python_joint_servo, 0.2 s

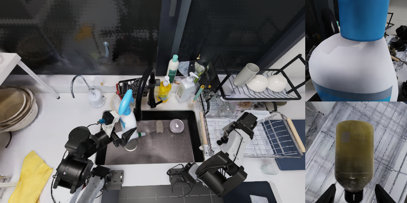R joints -48 82 60 -42 13 13, 197 -508 331, 12 -47 -87, -91 -41 9, 62. L joints -15 36 55 -33 34 3, 196 79 557, 64 -74 -20, -75 -66 8, 82. Camera -3 4 1079, 50 -5 -87, -3 -100 4
right.servo_j([-0.844, 1.423, 1.050, -0.737, 0.225, 0.227])
right.gripper.move(0.062)
left.servo_j([-0.263, 0.629, 0.957, -0.572, 0.591, 0.046])
left.gripper.move(0.082)

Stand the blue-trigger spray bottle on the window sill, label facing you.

left.servo_j([0.023, 0.718, 1.174, -0.584, 0.713, 0.083])
left.gripper.move(0.042)
